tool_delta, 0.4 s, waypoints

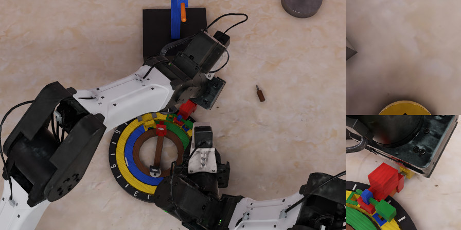R 54 787 267, -1 39 92, 100 -1 2, 25. L 77 828 417, 35 85 39, 81 -6 -59, 45. Camera 845, 0 92 39, 100 0 0

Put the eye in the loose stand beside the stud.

R500500500500500500501 L497500499499500500489
